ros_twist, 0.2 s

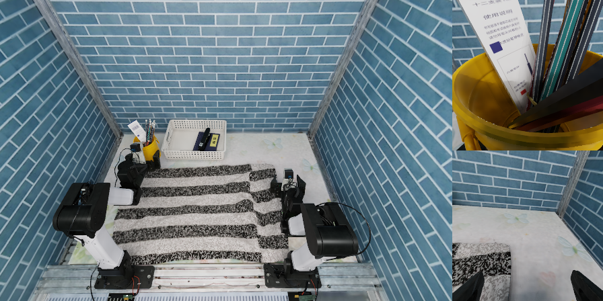R 363 -331 108, 97 -15 -17, -13 -98 14, 92. L 474 298 155, 99 -5 -9, -5 -100 0, 91. Camera -125 -60 871, 65 0 -76, 0 -100 0

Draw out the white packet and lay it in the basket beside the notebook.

right_twist: {linear: {x: 0.000, y: 0.000, z: 0.000}, angular: {x: 0.00, y: 0.00, z: 0.00}}
right_gripper: {position: 0.092}
left_twist: {linear: {x: -0.083, y: -0.114, z: 0.004}, angular: {x: 0.01, y: 0.00, z: 0.02}}
left_gripper: {position: 0.070}
